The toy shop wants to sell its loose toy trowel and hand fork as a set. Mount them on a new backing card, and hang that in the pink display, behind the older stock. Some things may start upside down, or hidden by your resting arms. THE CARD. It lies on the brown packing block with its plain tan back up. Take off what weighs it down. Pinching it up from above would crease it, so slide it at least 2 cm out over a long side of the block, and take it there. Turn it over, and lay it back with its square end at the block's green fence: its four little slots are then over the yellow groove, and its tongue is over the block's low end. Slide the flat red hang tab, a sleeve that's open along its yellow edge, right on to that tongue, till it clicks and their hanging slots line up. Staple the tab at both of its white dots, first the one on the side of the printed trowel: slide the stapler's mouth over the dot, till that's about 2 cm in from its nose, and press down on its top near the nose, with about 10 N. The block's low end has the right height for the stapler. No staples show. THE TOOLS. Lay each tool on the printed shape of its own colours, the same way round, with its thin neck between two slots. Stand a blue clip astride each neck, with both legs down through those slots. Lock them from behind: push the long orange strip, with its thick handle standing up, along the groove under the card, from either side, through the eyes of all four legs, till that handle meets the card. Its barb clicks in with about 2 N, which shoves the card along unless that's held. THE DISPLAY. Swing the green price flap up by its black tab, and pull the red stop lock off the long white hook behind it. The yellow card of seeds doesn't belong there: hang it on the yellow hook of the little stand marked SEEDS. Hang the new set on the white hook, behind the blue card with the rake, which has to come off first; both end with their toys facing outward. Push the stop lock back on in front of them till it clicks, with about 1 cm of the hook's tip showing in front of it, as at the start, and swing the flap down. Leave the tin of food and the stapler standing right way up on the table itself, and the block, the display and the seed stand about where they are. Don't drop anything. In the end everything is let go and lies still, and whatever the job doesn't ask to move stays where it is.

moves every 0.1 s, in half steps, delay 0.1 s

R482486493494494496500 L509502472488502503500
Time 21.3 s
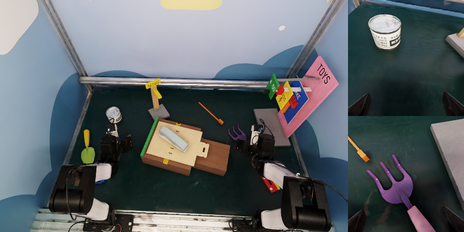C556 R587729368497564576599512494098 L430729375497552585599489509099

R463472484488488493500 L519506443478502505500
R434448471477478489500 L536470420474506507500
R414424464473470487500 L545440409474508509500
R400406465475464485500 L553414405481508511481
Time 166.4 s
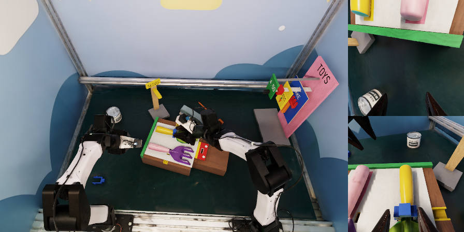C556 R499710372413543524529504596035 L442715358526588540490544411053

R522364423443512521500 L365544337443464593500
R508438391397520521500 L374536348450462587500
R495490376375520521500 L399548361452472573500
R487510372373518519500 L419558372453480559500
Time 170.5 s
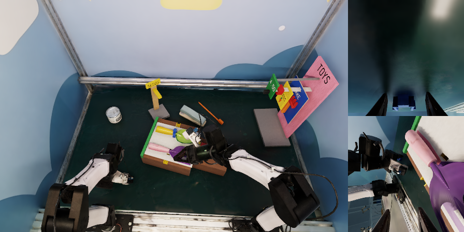C556 R499705335408540495537589526035 L416741323462593500496499400053

L500498504
hold
hold
hold
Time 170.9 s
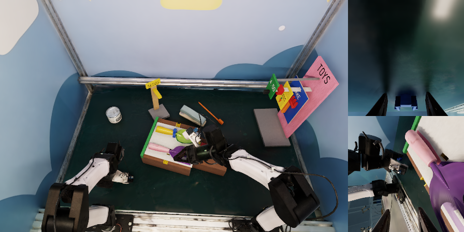C556 R499705335408540495537589526035 L417740324462593501496500400053

hold
hold
L500500498500500500460
L500500498500500500460
L500500498500500500471
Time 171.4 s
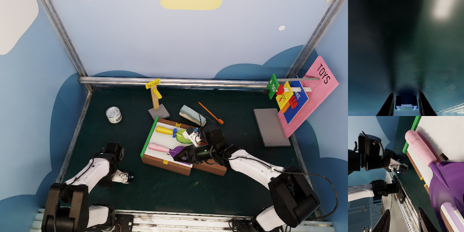C556 R499705335408540495537589526035 L417740324462593501496500400025

L500500498500500500491
L500500498500500500493
L500500498500500500494
L500500498500500500494
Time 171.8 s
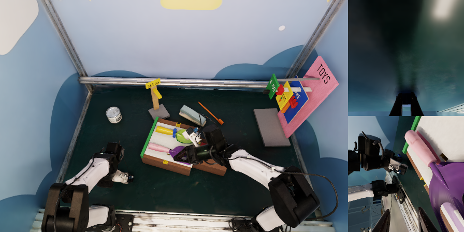C556 R499705335408540495537589526035 L417740324462593501497500400013

L499464488496500500490
L499430480490500501490
L545398482485504473490
L589386481479506445490
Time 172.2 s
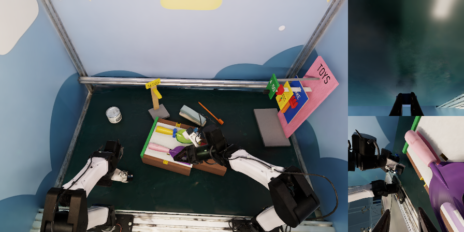C556 R499705335408540495538589526035 L417734324463593502497501400013

L632388489474510419490
L658392496471514405490
L671396507471518399490
L675396515472520395490
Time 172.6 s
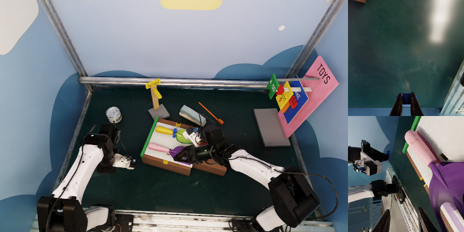C556 R499705335408540495538589526035 L433714331496600501494500400013

L675396523476520393490
L676392529480520391490
L676390531482520389490
L676386533482518387490
